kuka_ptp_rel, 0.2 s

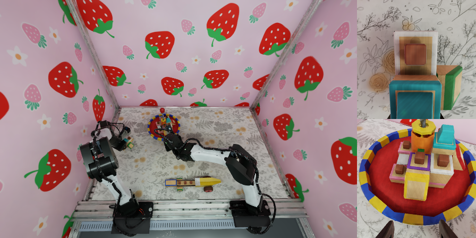R joints 58 119 83 -2 30 18, 365 123 130, 78 32 -54, 40 -91 5, 49. L joints 26 109 72 -44 12 55, 355 430 45, 23 -14 -96, -51 -86 0, 31. Camera -114 86 904, 63 -2 -78, -2 -100 2

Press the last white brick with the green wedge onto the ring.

R: GRIP(50.2)
L: PTP_REL {A1 -0.06, A2 -0.08, A3 -0.16, A4 0.04, A5 -0.03, A6 -0.06}
L: GRIP(0.0)
